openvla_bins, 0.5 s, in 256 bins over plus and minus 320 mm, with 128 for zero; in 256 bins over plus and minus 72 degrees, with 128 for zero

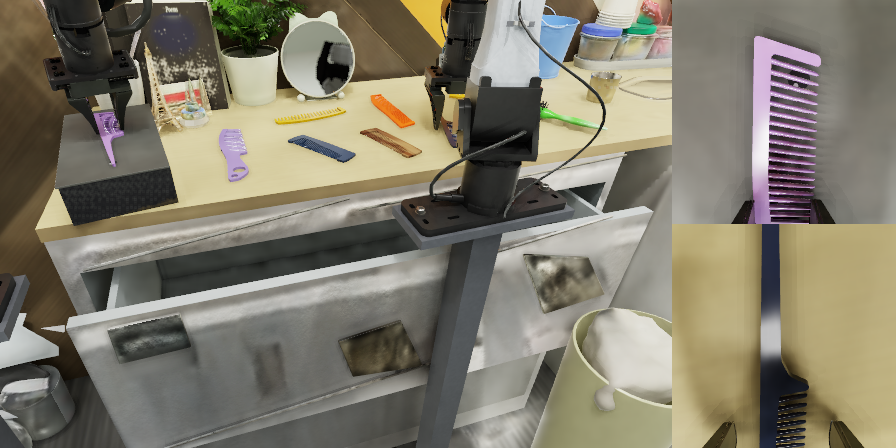R 201 -176 769, 0 82 57, 100 -2 2, 49. L -324 -143 629, -10 71 70, 86 -29 42, 30. Camera 302, -1 -83 -56

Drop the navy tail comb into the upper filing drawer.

128 128 128 128 128 128 0 136 113 110 126 145 139 0
